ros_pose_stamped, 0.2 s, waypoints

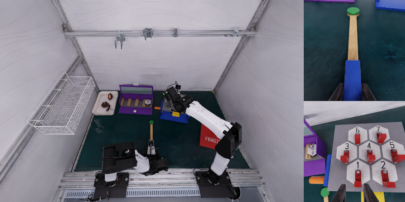R 407 -88 255, 72 -10 -69, -23 -97 -10, 25. L 191 64 15, 88 -2 -47, -2 -100 1, 20. Camera -133 64 887, 66 -1 -75, -2 -100 0
right_pose: {position: {x: 0.4067, y: -0.0885, z: 0.2546}, orientation: {x: 0.911, y: -0.126, z: 0.393, w: 0.001}}
right_gripper: {position: 0.0252}
left_pose: {position: {x: 0.1907, y: 0.0644, z: 0.0153}, orientation: {x: 0.858, y: -0.007, z: 0.513, w: 0.009}}
left_gripper: {position: 0.0205}

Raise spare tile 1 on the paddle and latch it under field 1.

right_pose: {position: {x: 0.4063, y: -0.0892, z: 0.2544}, orientation: {x: 0.912, y: -0.123, z: 0.392, w: 0.001}}
right_gripper: {position: 0.0249}
left_pose: {position: {x: 0.1908, y: 0.0640, z: 0.0165}, orientation: {x: 0.859, y: -0.004, z: 0.513, w: 0.010}}
left_gripper: {position: 0.0376}
